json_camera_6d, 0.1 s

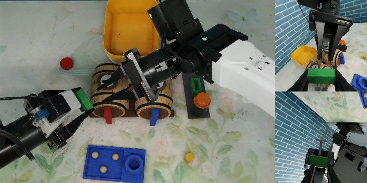R -61 2 552, -88 42 23, 45 88 12, 21. L -104 20 536, 73 -46 50, 55 83 -5, 43. Camera 730, 0 -46 -89
{"right": {"position": [-0.061, 0.002, 0.552], "rotation": [0.153, -0.206, 0.967, 0.454, 0.883, 0.116], "gripper": 0.021}, "left": {"position": [-0.104, 0.020, 0.536], "rotation": [0.400, -0.310, -0.863, 0.550, 0.834, -0.045], "gripper": 0.043}}

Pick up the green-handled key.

{"right": {"position": [-0.063, 0.004, 0.547], "rotation": [0.096, -0.156, 0.983, 0.459, 0.883, 0.095], "gripper": 0.021}, "left": {"position": [-0.089, 0.018, 0.503], "rotation": [0.352, -0.075, -0.933, 0.468, 0.878, 0.106], "gripper": 0.000}}
